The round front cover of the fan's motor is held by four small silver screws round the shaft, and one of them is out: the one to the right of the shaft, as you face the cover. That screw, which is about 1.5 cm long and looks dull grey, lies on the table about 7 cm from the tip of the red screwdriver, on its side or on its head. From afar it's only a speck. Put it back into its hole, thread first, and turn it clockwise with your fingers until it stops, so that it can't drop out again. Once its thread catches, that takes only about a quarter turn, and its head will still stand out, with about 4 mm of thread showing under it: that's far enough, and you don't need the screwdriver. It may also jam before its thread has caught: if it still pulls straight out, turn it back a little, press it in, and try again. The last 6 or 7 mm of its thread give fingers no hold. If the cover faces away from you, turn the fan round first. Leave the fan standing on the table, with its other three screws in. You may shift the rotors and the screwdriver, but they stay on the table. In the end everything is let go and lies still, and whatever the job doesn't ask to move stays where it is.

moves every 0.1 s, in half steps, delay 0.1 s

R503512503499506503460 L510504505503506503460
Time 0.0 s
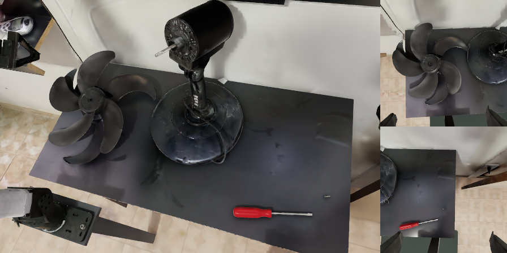C563 R568595295514589543596498472092 L396592345515586548596499472092

R507522506497510508460 L521506509508512505460
R511546513494522513460 L540512515515524511460
R515560518494530517469 L551512517523532515469
R517572515491536521482 L560510511528536517482
R516574513491540521500 L561510509529536519500
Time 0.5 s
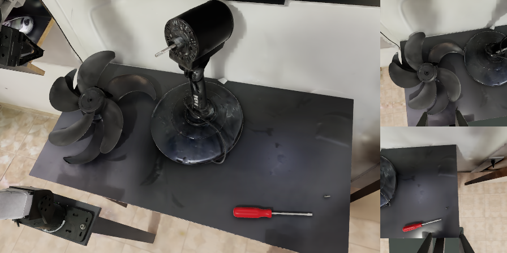C563 R569602297512591539593503464024 L405595348520583552591504459025

R517574511490542519500 L563512503529536519500
R516576509490544519500 L563512502529534519500
R516578507489544517500 L565512496531534518500
R514580503489544517500 L565510492532534516500
R513582499489546515500 L566512488534534515500
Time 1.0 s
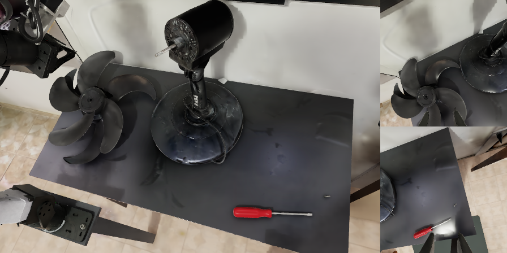C563 R571618300508595530581511443023 L421599349528574561576521439023

R512582498489546515500 L566512483534534515500
R510584494486546514500 L567512474533532513500
R509586490486546514500 L568512470535532512500
R507558491490534508500 L540506480525520510500
R506558489490534508500 L536506477524518508500
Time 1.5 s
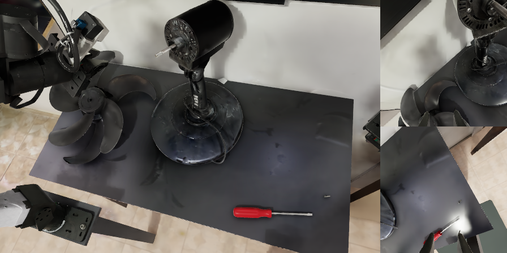C563 R572635299504598520564513424023 L438602344541562567558539428023

R507564491491536505500 L547504471530522506500
R506558489491530505500 L539504472525520503500
R504566481488532507500 L536506467525520503500
R504568483490534506500 L545506461529522502500
R504560483491530504500 L537504462525518503500
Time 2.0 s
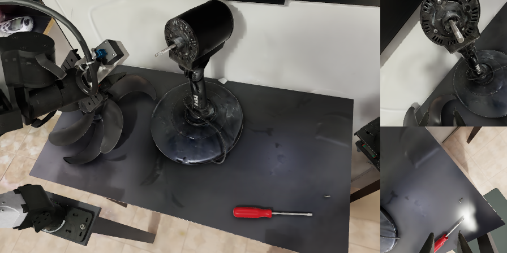C563 R572646298502599514549511414023 L448604338552552568546550427023

R502566478489532504500 L534508459525518503500
R502572478489534504500 L537506456527518498500
R501566476489532504500 L531506458525518499500
R497572471487532505500 L527510453525518499500
R500572472490532502500 L529508446526518496500
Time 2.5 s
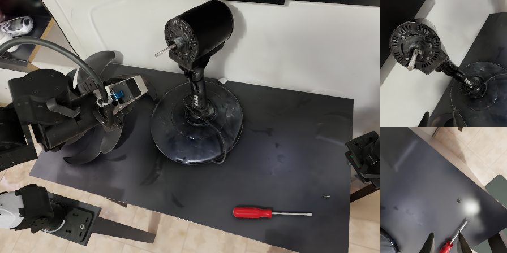C563 R571659295499600508535507407023 L457607329563541566536560428023

R499570470488530502500 L525508448525518497500
R496568467488528502500 L519510450523516498500
R498560473491524499500 L514508454522514496500
R499554475491520499500 L513506456519512495500
R499548475491518499500 L508504465518510495500
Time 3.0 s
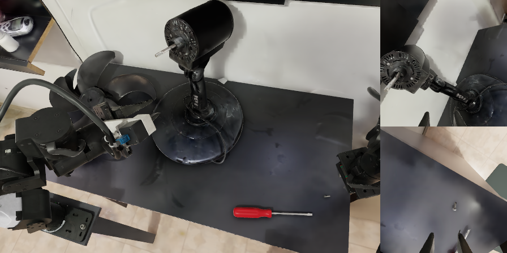C563 R569673291497600503520503402023 L465610316575528560528569433023

R502534482493514498500 L504502477514504497500
R502528484495512498500 L502500484512504498500
R504526488497508497500 L504500488509502496500
R503526486497508497500 L504502488509504496500
R502524484495506498500 L506504487507504497500
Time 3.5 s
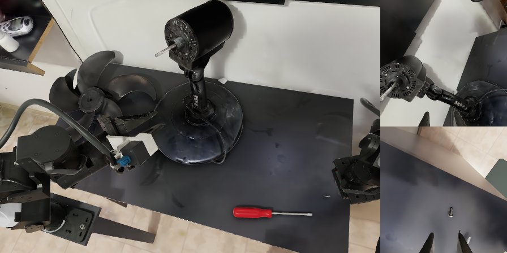C563 R568679289497600501514501401023 L467611311579521558527573437023

R503522486495506498500 L506506487508504499500
R504522488497506497500 L506506487508504499500
R504522488497506497500 L505506490506502500500
R504516488495506498500 L502506495
R505510490495506498500
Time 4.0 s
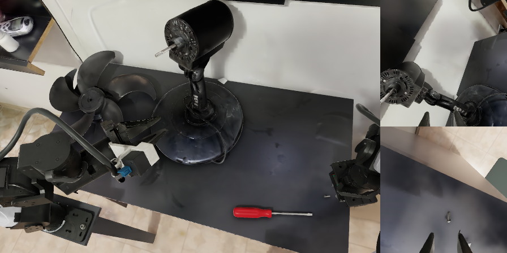C563 R567683288497600500513501401023 L468611309581518556526574438023

R506508493497504497500
R506506493
R506506493
R506504493
R506504493
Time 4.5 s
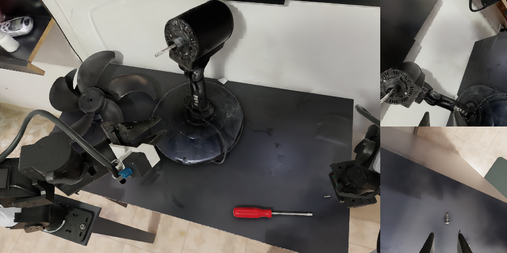C563 R567683287497600499513500401023 L468612309581518556526575439023

R504504494
R503502497
hold
hold
hold
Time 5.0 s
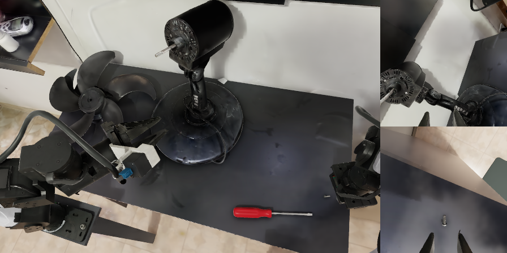C563 R568684287498600498511499401023 L468612309581518556526575439023

R499514503
R499526503
R496532500
R493528498
R496516500
R496512501
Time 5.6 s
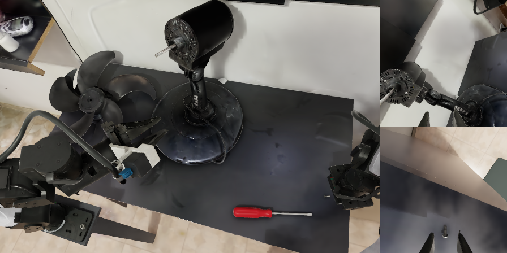C563 R568689287498600498511499401023 L468612309581518556526575439023

R496512501
R496514501
R496514500
R496514500
R496514500
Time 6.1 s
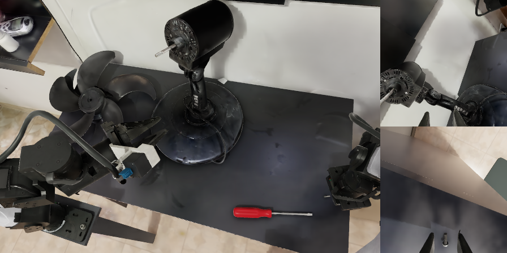C563 R568692287498600499511499401023 L468612309581518556526575439023

R496510500
R496506500
R496502501
R496500501
R496500501
R496500501
hold
R498502501
R498504501
R498504501
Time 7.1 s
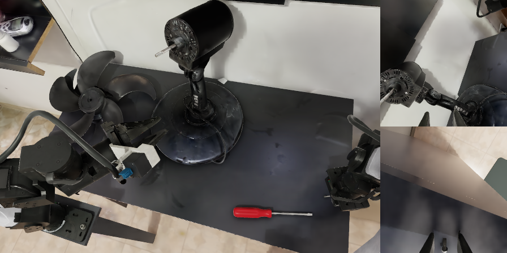C563 R568693287498600498511499401023 L468612309581518556526575439023

hold
hold
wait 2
R498504501
R498506501
R498504501
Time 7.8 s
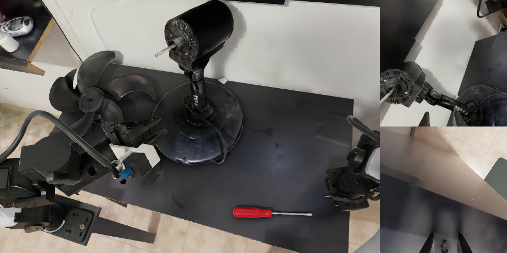C563 R568694287498600498511499401023 L468612309581518556526575439023

R498504501
R498504501
R498504501
R498504501
R498504501
R498504501
R498504501
R498504501
R498504501
R498504501
R498504501
R498504501
R494504500
R487502501
R484502502
R484502502
R485502501
R485502501
R485502501502496506500
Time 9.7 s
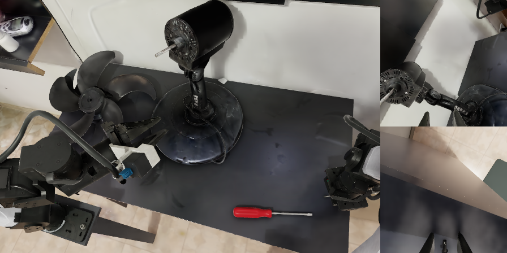C563 R568694287500600497510497401023 L468612309581518556526575439023

R485502501502496506500
R485502501501496504500
R485502501501496504500
R485502501502496506500
R485502501502496506500
R485502501502496506500
R485502501502496506500
R485502501502496506500
R485502501502496506500
R484502502502496506500
R484502502502496506500
R484502502502496506500
R484502502502496506500
R484502502502496506500
R484502502502496506500
R484502502502496506500
R484502502502496506500
R484502502502496506500
R484502502502496506500
R484502502502496506500
R484502502502496506500
R484502502502496506500
R484502502502496506500
R484502502502496506500
R484496502502496506500
R484490502502496506500
R484492502502496506500
R484494504502496506500
R487494505504498505500
R487494505504498505500
R486494503502498506500
R486494503502498506500
R486494503502498506500
R489494504
R493494503
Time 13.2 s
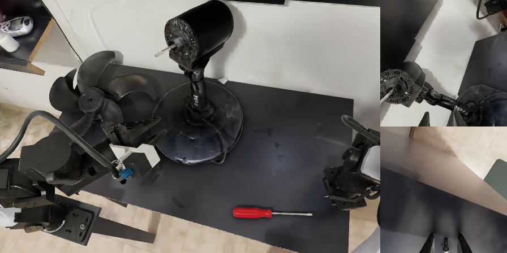C563 R567694287500600497511498401023 L468612309581518556526575439023

R497494503
R501494504
R504494505
R506494504
R505496502
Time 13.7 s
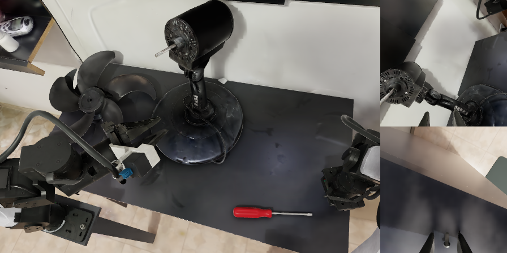C563 R566693287497600498511499401023 L468612309581518556526575439023

R505498502
R503500503
R503500503
R503500503
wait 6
R503502501
R504504500
R504508499
R504510499
R503510497
R503510497
R500510496
R500510496
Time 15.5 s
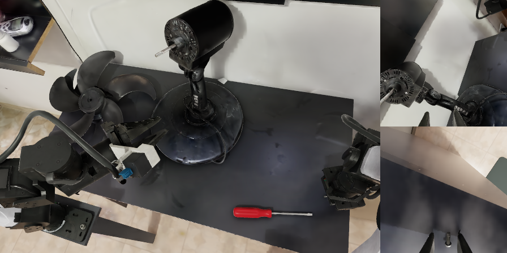C563 R566693288498600499511499401023 L468612309581518556526575439023

R500510496
R500510496
R500510494
R500506494
R500504496
R500504496
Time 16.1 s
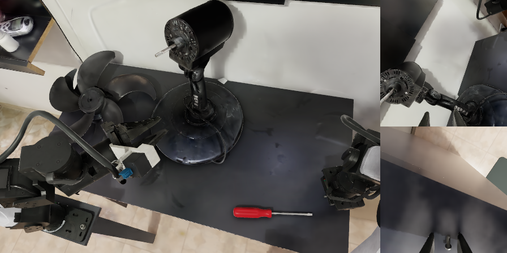C563 R566694288498600499512499401023 L468612309581518556526575439023

R500504496
R500504496
R500504496
R500502496
R500504496
R500502496
R500502496
R500502496
R501502497499500498495
R500502500499500498495
R501502497497500499492
